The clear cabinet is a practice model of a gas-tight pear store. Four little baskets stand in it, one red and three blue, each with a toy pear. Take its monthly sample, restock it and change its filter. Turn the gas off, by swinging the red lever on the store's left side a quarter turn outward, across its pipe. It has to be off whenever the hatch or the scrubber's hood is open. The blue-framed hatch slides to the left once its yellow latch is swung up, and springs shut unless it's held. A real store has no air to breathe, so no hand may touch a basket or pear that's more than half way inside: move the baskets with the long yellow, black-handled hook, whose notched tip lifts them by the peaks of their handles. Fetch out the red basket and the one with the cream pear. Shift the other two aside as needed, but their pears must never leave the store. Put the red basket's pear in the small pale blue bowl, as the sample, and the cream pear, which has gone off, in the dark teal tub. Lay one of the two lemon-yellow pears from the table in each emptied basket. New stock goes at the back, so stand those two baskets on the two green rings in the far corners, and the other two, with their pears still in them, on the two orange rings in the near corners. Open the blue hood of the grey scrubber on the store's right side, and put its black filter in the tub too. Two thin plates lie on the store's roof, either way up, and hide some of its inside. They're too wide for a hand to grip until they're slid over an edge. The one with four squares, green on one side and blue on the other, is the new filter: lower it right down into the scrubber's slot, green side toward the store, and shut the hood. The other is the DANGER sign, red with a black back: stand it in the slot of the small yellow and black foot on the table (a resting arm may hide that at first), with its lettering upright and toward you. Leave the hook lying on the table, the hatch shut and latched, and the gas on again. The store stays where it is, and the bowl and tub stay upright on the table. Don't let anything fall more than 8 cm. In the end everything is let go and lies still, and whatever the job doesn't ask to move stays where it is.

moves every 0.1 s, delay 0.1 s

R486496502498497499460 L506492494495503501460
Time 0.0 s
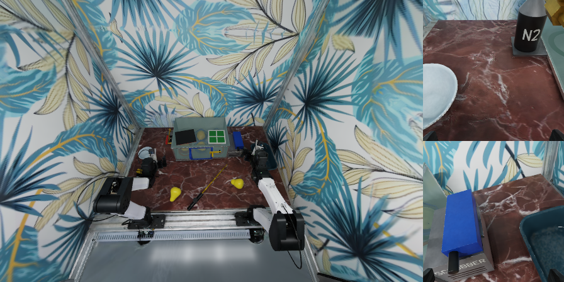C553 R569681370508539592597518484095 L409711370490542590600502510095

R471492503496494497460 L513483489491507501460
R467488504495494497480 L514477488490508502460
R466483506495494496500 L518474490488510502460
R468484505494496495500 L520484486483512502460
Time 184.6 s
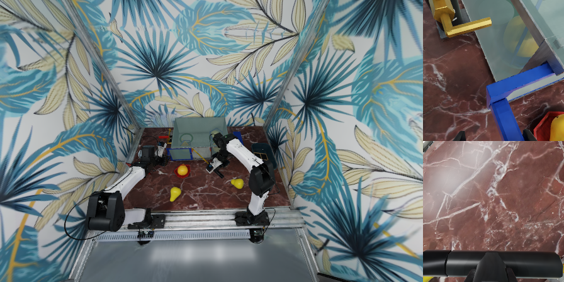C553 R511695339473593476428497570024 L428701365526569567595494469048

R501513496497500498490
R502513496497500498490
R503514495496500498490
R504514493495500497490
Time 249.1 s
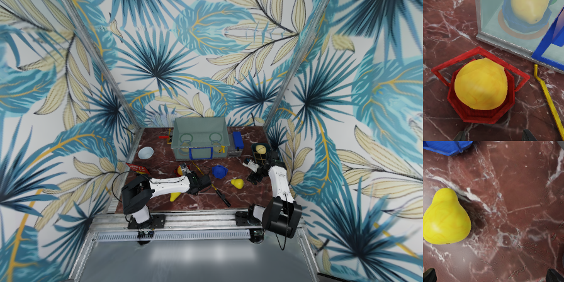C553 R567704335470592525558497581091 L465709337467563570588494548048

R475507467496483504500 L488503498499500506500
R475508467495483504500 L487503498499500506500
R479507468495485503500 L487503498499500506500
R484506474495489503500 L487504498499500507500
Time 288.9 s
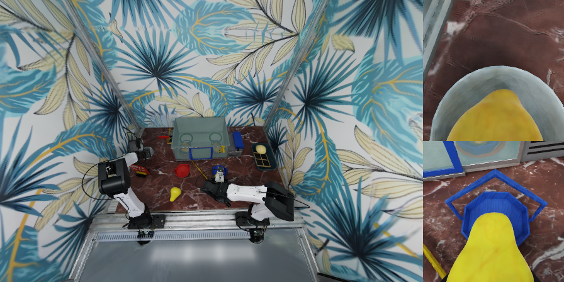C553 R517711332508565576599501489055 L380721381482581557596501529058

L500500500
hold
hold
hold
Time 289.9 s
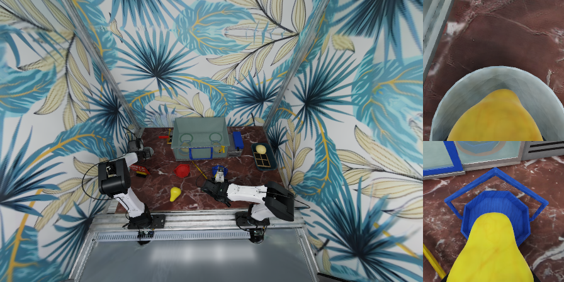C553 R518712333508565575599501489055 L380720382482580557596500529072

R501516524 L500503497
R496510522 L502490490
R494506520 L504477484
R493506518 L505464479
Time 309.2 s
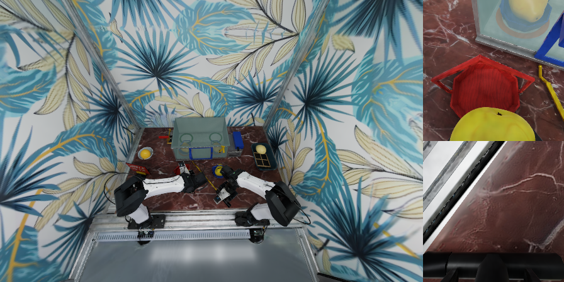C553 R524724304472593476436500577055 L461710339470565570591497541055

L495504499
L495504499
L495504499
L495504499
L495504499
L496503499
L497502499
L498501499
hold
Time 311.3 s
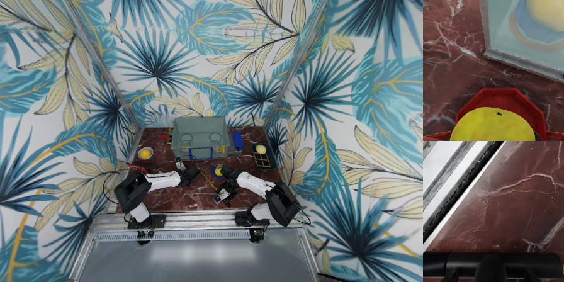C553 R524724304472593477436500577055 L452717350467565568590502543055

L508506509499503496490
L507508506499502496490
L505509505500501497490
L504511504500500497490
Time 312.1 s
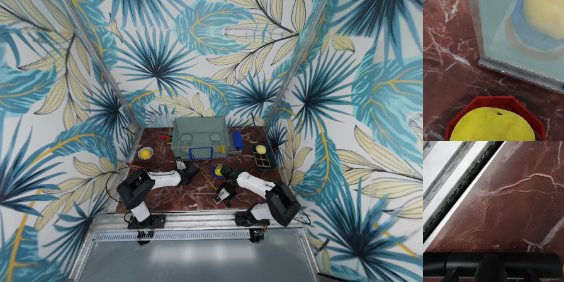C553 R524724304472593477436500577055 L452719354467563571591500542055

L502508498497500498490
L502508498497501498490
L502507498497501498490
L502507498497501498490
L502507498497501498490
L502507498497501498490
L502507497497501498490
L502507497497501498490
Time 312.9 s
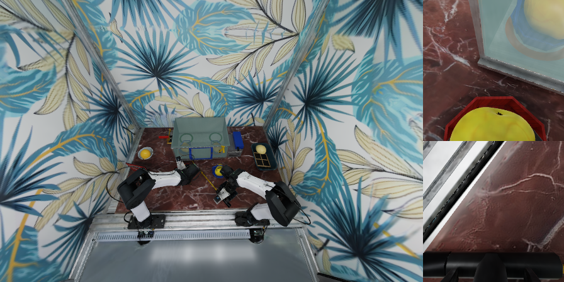C553 R524724304472593477436500577055 L452720354467563571591500542055

L502507497497501499490
L502506497497501499490
L502506498497501499490
L502506497497501499490
R500500500500500500460 L502506497497501499528
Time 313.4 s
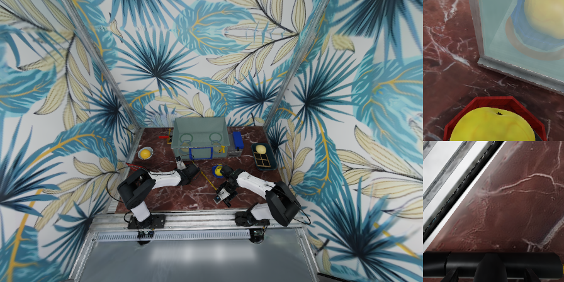C553 R524724304472593477436500577055 L452720354467563571591499543055

R500500500500500500460 L502506497497501499528
R500500500500500500464 L502506497497501499523
R500500500500500500476 L503502499
R500500500500500500476 L503500500
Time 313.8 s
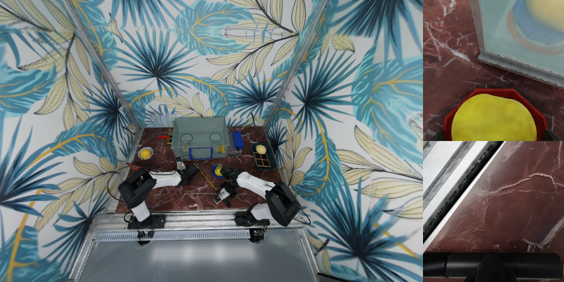C553 R524724304472593477436500577024 L452722353468564569591501542082

R500500499500500500476 L502499500
L502498501
L502498501
L506486493501499498500
L511474486502499497500
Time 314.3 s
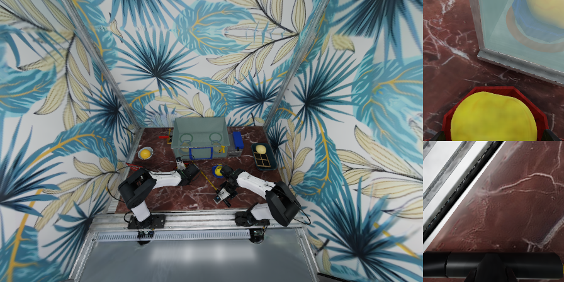C553 R524724304472593477436500577024 L452722353468565569591501542082

L516462481503498496500
L519452477505499495500
L515451474505498496500
L505463480504497499500
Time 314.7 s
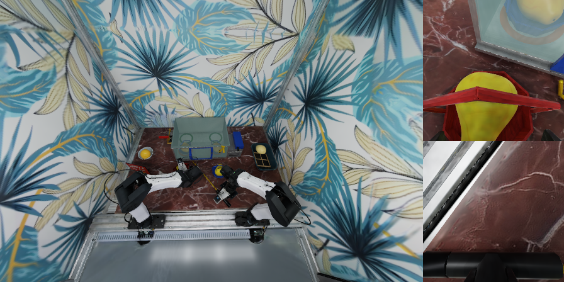C553 R524724305472593477436500577024 L457715347471567568591499541082

R502476497500499501490 L504462482502501501500
R504452495501499501490 L507456484501506501500
R503439485502504501490 L515444497502514497500
R503439473501510500490 L522437509503519493500
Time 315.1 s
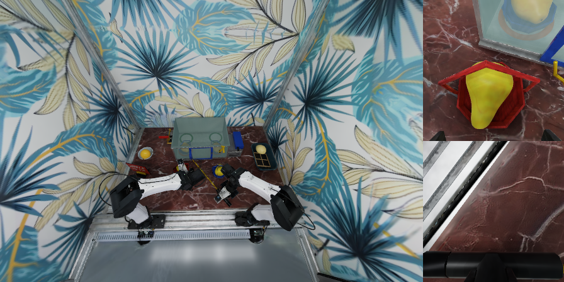C553 R523715305470593480437496577024 L459706341472567569593500537082

R501467457496517498490 L520442516502522494500
R495488454494523499490 L518448518502523496500
R494501468494522498490 L516462513502519498500
R490506472495525499490 L518466512503519497500
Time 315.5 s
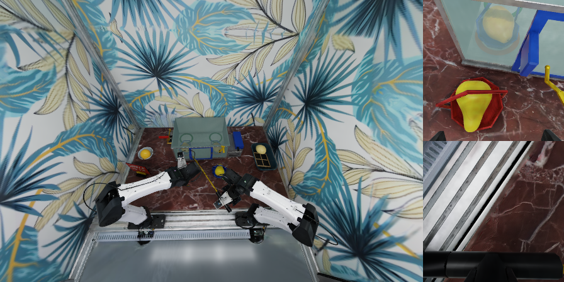C553 R522703292465592485444492582024 L462692344487568572598497521082

R482503476497527501490 L519468513503520496500
R480502478499525503490 L518468513504517494500
R475496480499527506490 L517473513504517494500
R471494481499529506490 L517480511504518495500
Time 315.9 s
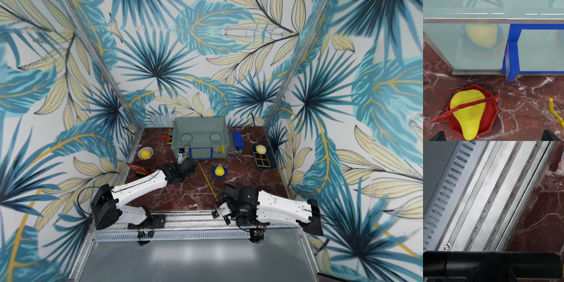C553 R520704280464593487457496590024 L464689347497570572600499505082

R467492479499528507490 L515485511503518496500
R464491477498529507490 L516491511503519496500
R461490478498531508490 L518494512503519496500
R459487479498529509490 L519494512504518495500
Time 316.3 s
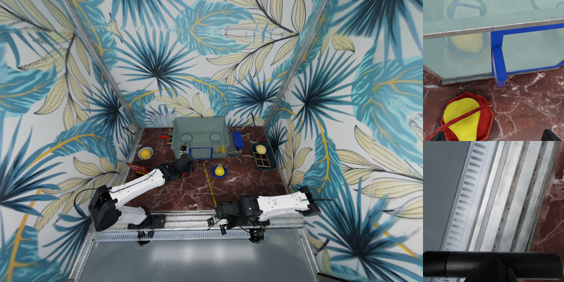C553 R516704270463593493473497596024 L465690350507571570600499490082

R455484476498530511490 L515499515503517497500
R455483476498530512490 L509504516502515500500
R460484481498526512490 L507504514502512501500
R462486486498526511490 L509499509503509499500
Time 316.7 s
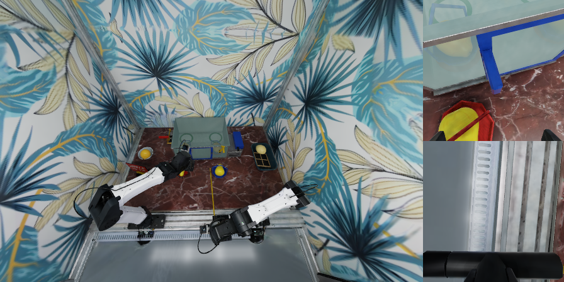C553 R509704260464593500494497600024 L465694353515573567598500478082

R464487490499525510490 L512492505504506497500
R469488492500520509490 L511489505504504496500
R478492501500515507490 L510488505504503496500
R486495509500511505490 L509488505504502495500
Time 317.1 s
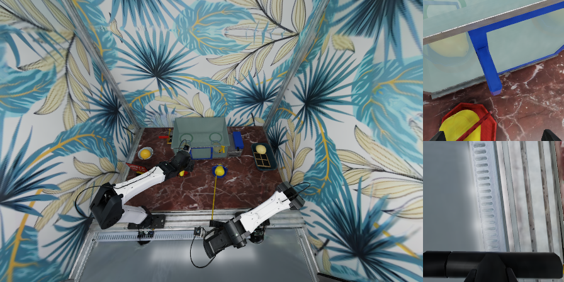C553 R503703256463593506513498599024 L466696354517574565596502473082

R489496511501508503490 L509488505504502495500
R492498510501504502490 L508488505505501495500
R494499509502502502490 L508488506505501496500
R496499508501500502490 L508488506505501496500
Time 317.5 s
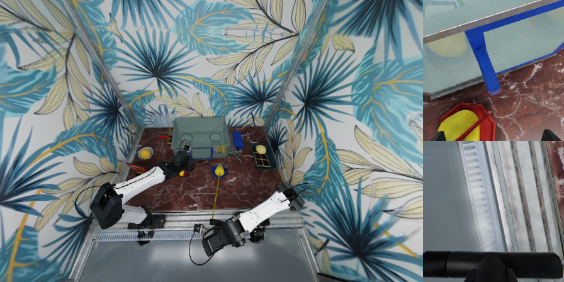C553 R503703258464593508519499598024 L466696354517574565596502472082

R497500508501499501490 L508488505504501496500
R499501508 L508488505504501496500
R498501506 L507488505504501496500
R496500503 L508488505504501496500
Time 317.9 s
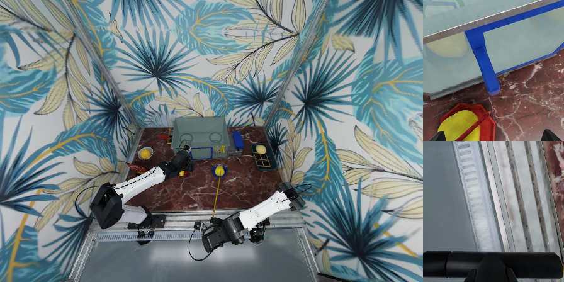C553 R504704259465593507520500598024 L466696354517574565596502472082

R494499502501499503490 L508488505504501496500
R493498502501500503490 L508488505504501496500
R493498502501500503490 L508488505504501496500
R492498502501500503490 L508488505504501496500
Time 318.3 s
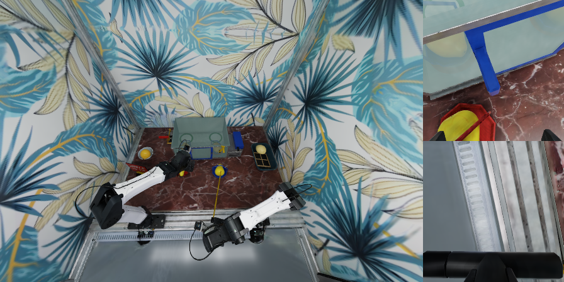C553 R504704259466594507519500598024 L466696354517574565596502472082

R492498502501500503490 L507488505504501496500
R492498502501500504490 L506489504504501496500
R492498503501500504490 L505491503503501497500
R492498503501500504490 L504492502502501498500
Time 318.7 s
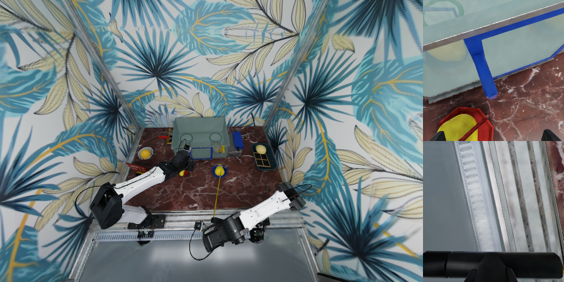C553 R504704259466594507519500598024 L467695355519572566596501472082

R492498503501500504490 L503493501
R492498502501500504490 L503493501
R492498502501500504490 L503493501
R492498502501500504490 L503493501
R493498502501500504490 L503493501
R493498502501500503490 L503493501
R493498502501500503490 L503493502
R493497502501500503490 L502493502
R493497502501500503490 L502494501
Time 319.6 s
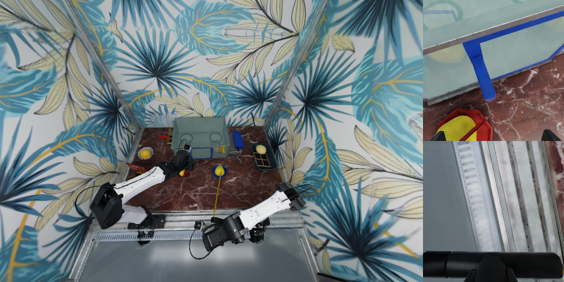C553 R504704259466594506520501598024 L467694355519572567596500472082

R493498501501500503490 L501496501
R493498501501500503490 L501496501
R493498501501500503490 L501496501
R493498501501500503490 L501496500
R493498501502500503490 L501496501
R493498501501500503490 L501496501
R494498502502500503490 L501496501
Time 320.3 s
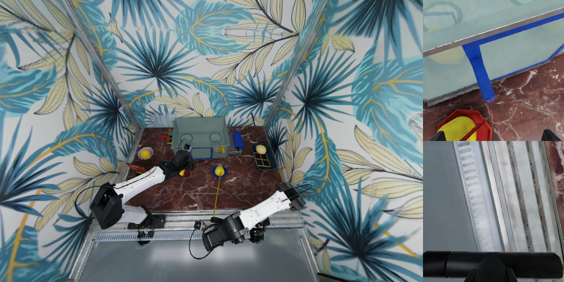C553 R504704259465594506520501598024 L467694355520572567596500472082

R495498502502500502490 L501496501
R495498502 L501496501
R496498502 L501496501
R496498502 L501496501
R496498502 L500497500
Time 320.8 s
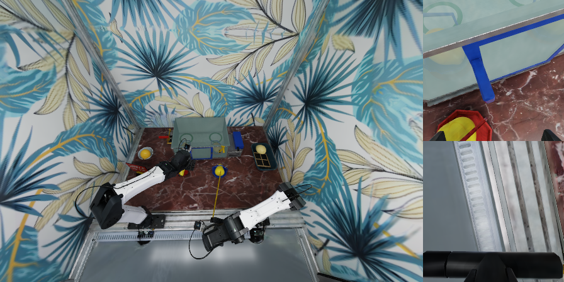C553 R504704259465593506520501598024 L468693355520572567596500472082

R496499502 L500498500
R496499502 L500498500
R496499501
R496499501
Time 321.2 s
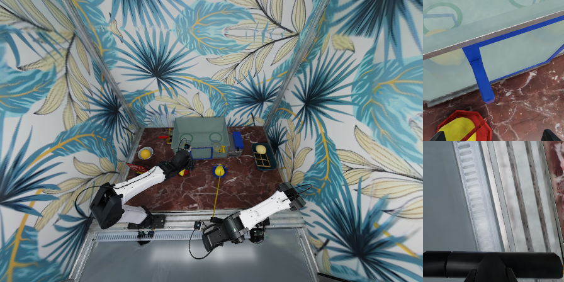C553 R503704259465593507520501598024 L468693355520571567596500472082

R496499501
R496499501
R496499501
R496499501
R497499501
R497499500
R498499500
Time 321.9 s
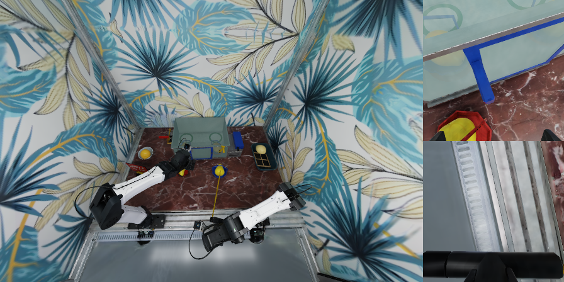C553 R503704260464593507520500598024 L468693355520571567596500472082

hold
hold
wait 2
R498497503500499501490 L502509512500500500466
R498495506499498502490 L503518524500500500466
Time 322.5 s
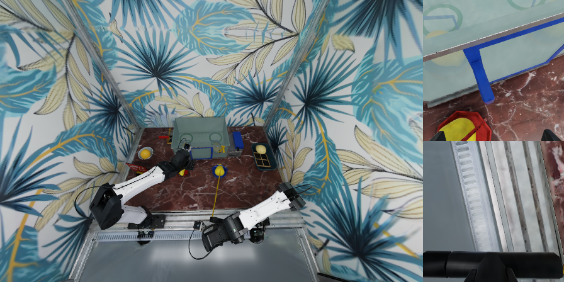C553 R503704260464593508520499598024 L468693355521571568596500471073

R497494507499497503490 L504522529500500500482
R500494508499498502490 L499526530
R504496509 L496522529
R506498510499498499490 L488513523
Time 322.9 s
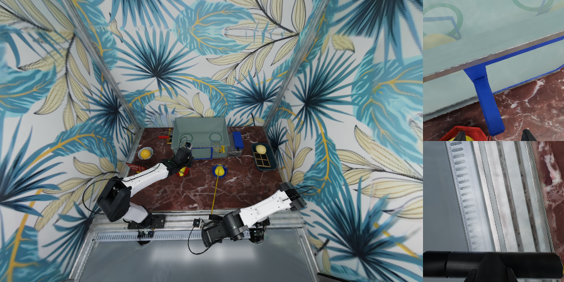C553 R502703263462592509519499598024 L467698363520571567596500472048

R508499511 L482509514
R510500510498498497490 L482506505
R511500509498498497490 L479507502
R510497507498498498490 L475507501500498503500
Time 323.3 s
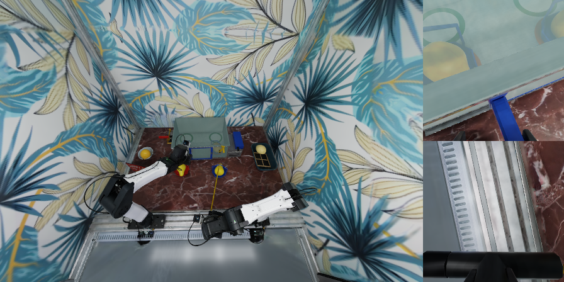C553 R501701267461592509519499598024 L465700367524570567595497469048

R509494506498498499490 L473507500500497503500
R506488504 L472507501500496504500
R503482504498499501490 L471507500500496504500
R501481502501500501490 L471507500499496504500
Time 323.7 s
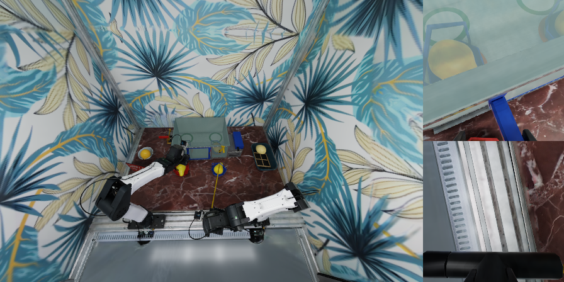C553 R502699270461592508519499598024 L461700367525570567595497468048

R501484502504502500490 L470507500499496503500
R503488502506502497490 L470507500499496504500
R504491501506502495490 L469507500500495504500
R505490500504502495490 L469507500500495504500
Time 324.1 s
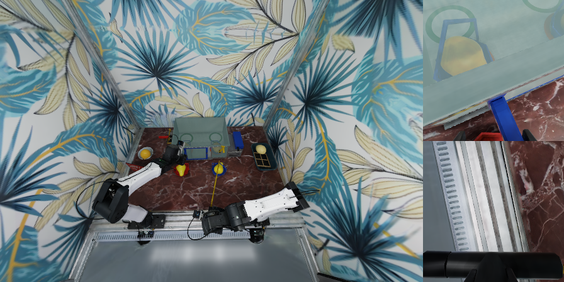C553 R501694270460591512519495598024 L456700367526570567594497467048

R507488499503503496490 L468507500500495504500
R507491500502503497490 L467507500499495504500
R507495500501502498490 L466507500499495504500
R509501499498501498490 L465507500499495504500
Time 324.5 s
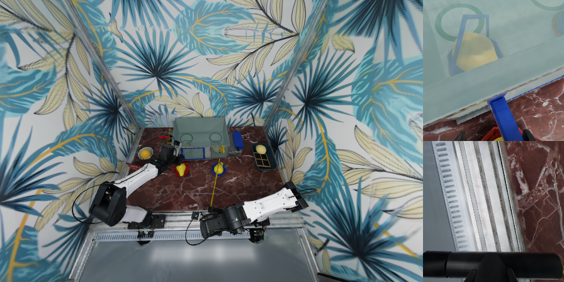C553 R501691270462591515519492598024 L451700366526570567594497467048

R510503496495500498490 L464506501500495504500
R509503495495500499490 L464506500500495504500
R509503495495500499490 L464506500500495504500
R509504496496500498490 L464506501500495504500
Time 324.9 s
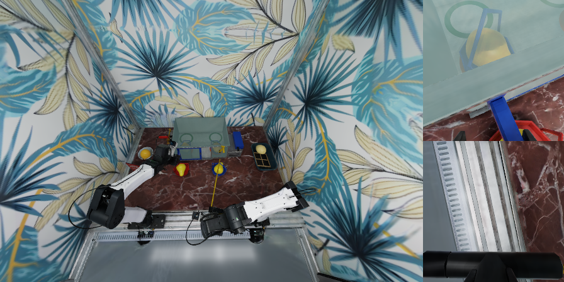C553 R501691270462592514519493598024 L444700366526570567594496467048

R508504497497501498490 L465506501500495504500
R507504497497501498490 L466506501500495504500
R507504498497501498490 L468506501500494504500
R507504498497501498490 L470506501500494504500
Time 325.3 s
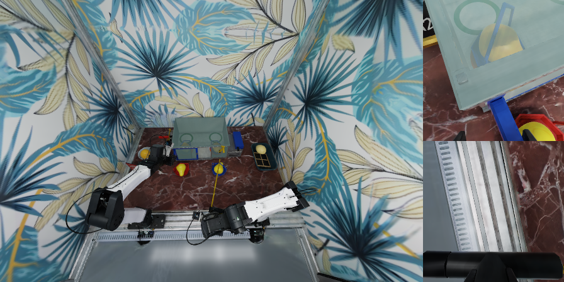C553 R501690269462592513519493598024 L438700366527570566594496466048

R507504498497501498490 L475506501500494504500
R507504497497501498490 L476506501500494504500
R507504497497501498490 L476506501500494504500
R507504497497501498490 L475506501500494504500
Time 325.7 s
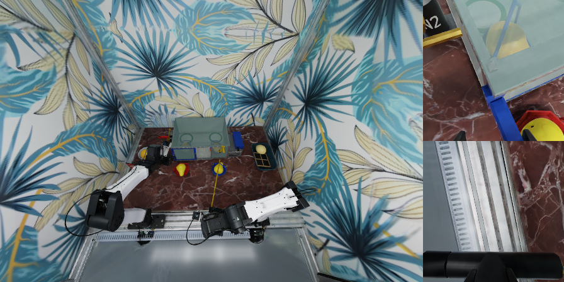C553 R502690269462592513519494598024 L435700365527570566594496466048

R507504498498501498490 L474506501500494504500
R507504498498501498490 L476506501500494504500
R507504498 L479506501500494504500
R507504499 L481506501500493504500
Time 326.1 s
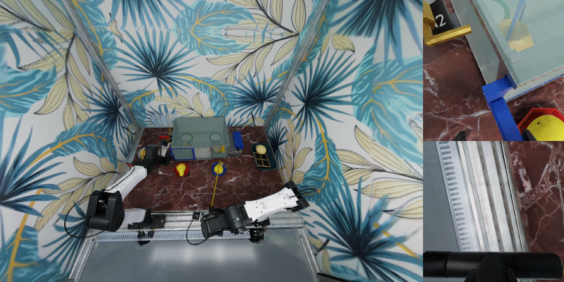C553 R502691269462592513519494598024 L433700365527570566594497466048

R507503499 L483506502500493503500
R507503499 L483506501500493503500
R506503499 L483506501500493503500
R506503499 L483506501500493503500
R506503499 L483506501500493503500
R506503499 L483506502500493503500
R506503499 L485506502499494503500
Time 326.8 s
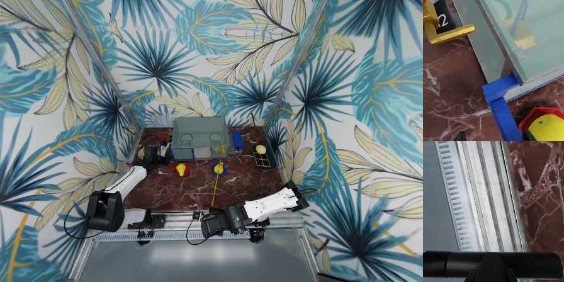C553 R502691269463592513520494598024 L432700365526570567594497467048

R506503499 L488506502499495503500
R505502499 L489506502499495503500
R504501499 L489506502499495503500
R502501499 L489506502499495503500
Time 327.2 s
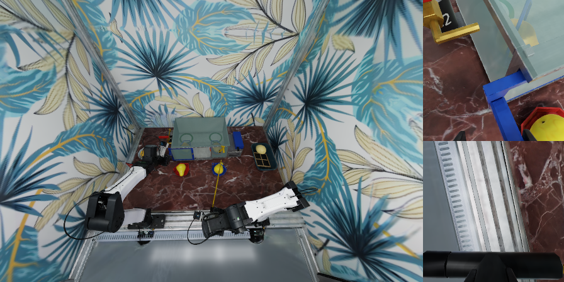C553 R503691269464592512520495598024 L431700365526570567594497467048

L489506502499495503500
L489506502499496503500
L490506502499496503500
L492505502499496503500
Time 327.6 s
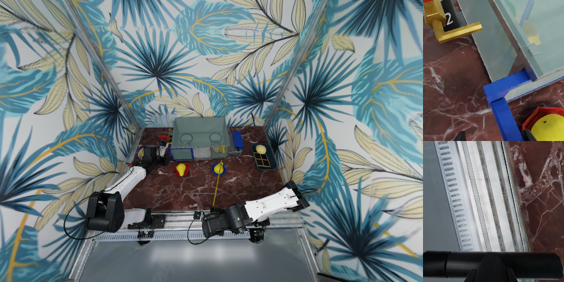C553 R503691269464592512520495598024 L430700365525570567595497468048

L493505501499497503500
L493505501499497503500
L494505501499497503500
L494505501499497503500
L494505501499497503500
L494505501499497503500
L494505501499497503500
L495505501499498502500
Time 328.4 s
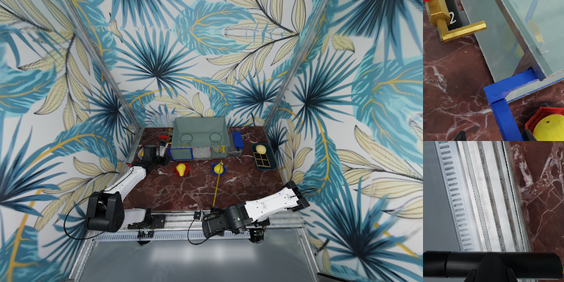C553 R503692269464593512520495598024 L430700365523570568595498469048

L496505501
L496505501
L496505501
L496505501
L496505501
L496505501
L496504501
L497504500
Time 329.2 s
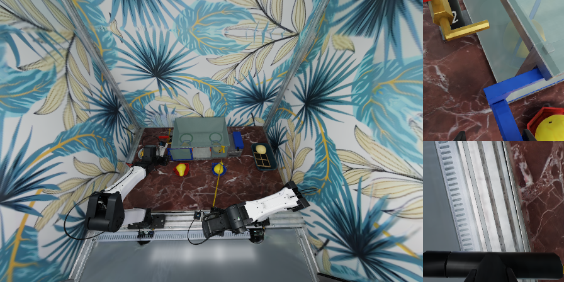C553 R503692269464593512520495598024 L429700365522570568595498470048

L499503500
L500503500
L500503500
L500502500
L500502500
L500502499
L500502499
R492497498499497501490 L501502499
R484494495499494502490 L500502499
R478491494498490502490 L500502499
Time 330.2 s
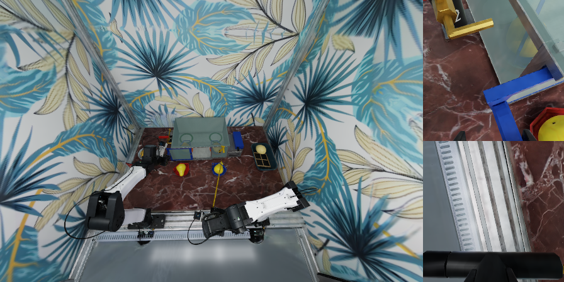C553 R503692269464593511519495598024 L428701366521570568596499471048

R473488492498487504490 L501502499
R470485493498486505490 L501502499
R470485493498485505490 L500502499
R470486497499484504490 L500502499
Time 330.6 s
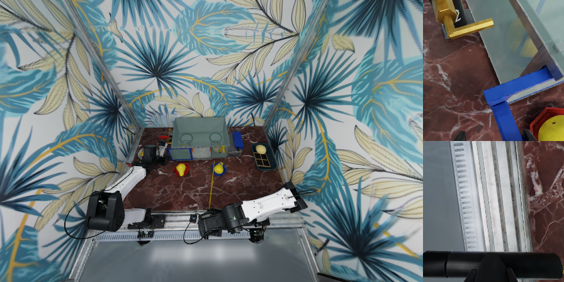C553 R499690267464593506509497600024 L428701366521570568596499471048

R471487500499484504490 L500502499
R474488510499486505490 L500502500
R476488518499487505490 L501502499
R480489526500490505490 L501502499
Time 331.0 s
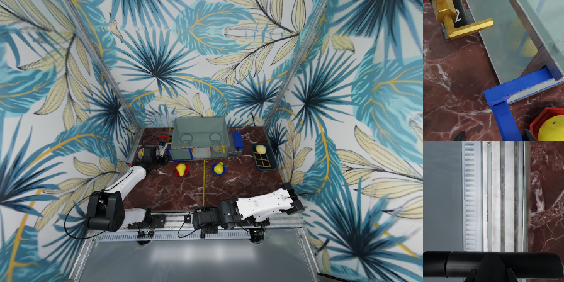C553 R493689269463593501498498600024 L428701366521570568596499471048

R482490529500492505490 L500502499
R485492519500493505490 L500502499
R487496516500494504490 L501502500
R487499515500494503490 L501502499
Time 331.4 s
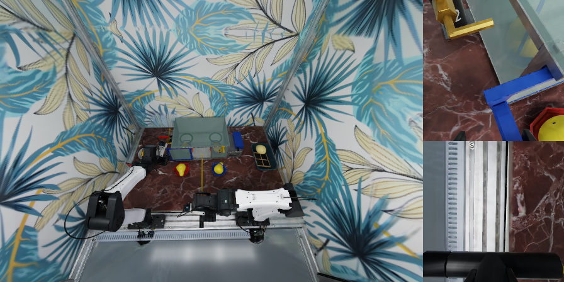C553 R492688278462593501496498600024 L428701366521570568596499471048

R488501514499495503490 L501502499
R488499515499497504490 L501502499
R488496512498497505490 L501502499
R489496508497497505490
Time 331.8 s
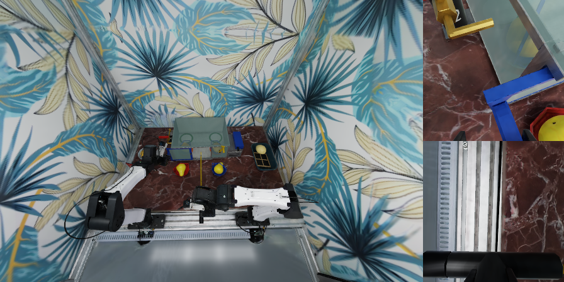C553 R491688283462592500495498600024 L428701366521570568596499471048

R490496504498496505490 L501502499
R490497501498496504490 L501502499
R493498500499497503490
R497499501500499501490
